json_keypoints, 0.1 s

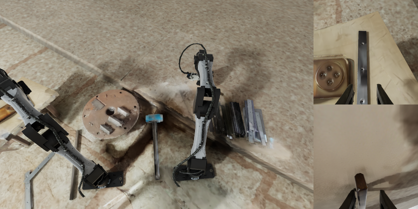R 460 -390 121, 4 -42 -91, 79 -54 28, 34. L 397 605 262, 54 44 -72, 63 -78 0, 32. Camera -182 -45 940, 55 -3 -84, -8 -100 -2
{"right": {"points": [455.5, -339.1, 229.5, 438.5, -375.2, 113.2, 481.0, -404.1, 128.3]}, "left": {"points": [332.7, 552.2, 348.0, 414.0, 584.4, 261.7, 381.0, 624.9, 261.6]}}

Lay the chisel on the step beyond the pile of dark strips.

{"right": {"points": [437.1, -343.8, 265.8, 424.7, -370.9, 146.5, 464.9, -403.4, 161.9]}, "left": {"points": [332.8, 552.2, 347.9, 413.8, 584.6, 261.5, 381.2, 624.6, 261.4]}}
